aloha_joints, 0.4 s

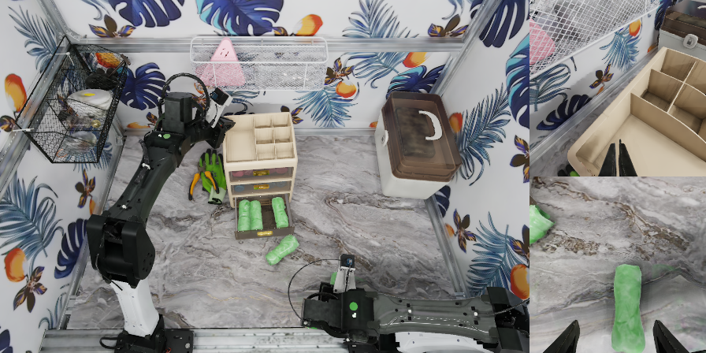R joints 80 63 38 -65 36 90, 122 -176 97, 57 -10 -82, -17 -99 1, 63. L joints -12 111 105 -23 31 19, 530 113 295, 63 -64 -44, -73 -68 -4, 5. Camera -86 26 944, 56 -1 -83, -1 -100 1
[-0.204, 1.932, 1.835, -0.409, 0.535, 0.328, 0.05, 1.401, 1.107, 0.657, -1.129, 0.626, 1.578, 0.67]

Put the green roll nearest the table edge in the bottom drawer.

[-0.202, 1.948, 1.822, -0.467, 0.530, 0.324, 0.06, 1.407, 1.085, 0.604, -1.129, 0.637, 1.600, 0.68]
